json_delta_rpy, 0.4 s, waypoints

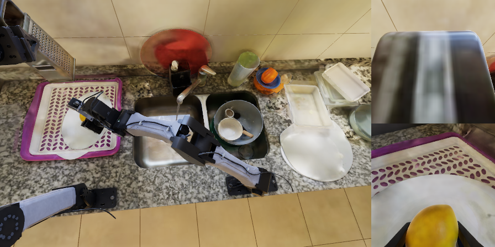R 311 324 47, 35 77 -54, 91 -42 -2, 55. L 361 337 376, 78 2 -62, 5 -100 3, 64. Camera 9 -3 707, 35 -9 -93, -9 -99 6

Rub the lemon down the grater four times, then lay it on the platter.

{"right": {"position": {"x": 2.3, "y": -6.9, "z": -8.2}, "rotation": {"roll": -2.5, "pitch": 0.0, "yaw": -1.5}, "grip": 0.48}, "left": {"position": {"x": -0.1, "y": 0.0, "z": 5.8}, "rotation": {"roll": 0.4, "pitch": -1.3, "yaw": 0.0}, "grip": 0.59}}
